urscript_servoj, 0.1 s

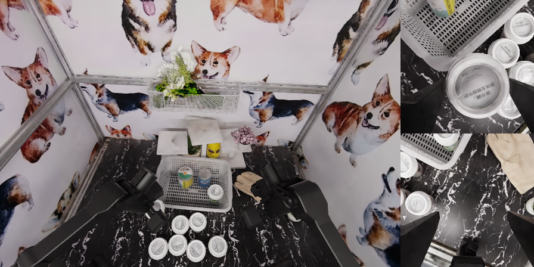R joints 21 63 76 -89 -1 -3, 171 -236 241, 23 10 -97, 41 -91 0, 82. L joints -37 67 63 -64 3 8, 194 145 185, 26 -26 -93, -72 -69 0, 70. Camera -91 -11 893, 69 -1 -72, 1 -100 3
servoj([0.3738, 1.1017, 1.3326, -1.5511, -0.0138, -0.0512]) # right
rq_move(13) # right
servoj([-0.6466, 1.1635, 1.0926, -1.1257, 0.0556, 0.1470]) # left
rq_move(49) # left

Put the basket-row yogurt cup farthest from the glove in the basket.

rq_move(11) # right
servoj([-0.6515, 1.1765, 1.1042, -1.1279, 0.0476, 0.1349]) # left
rq_move(56) # left
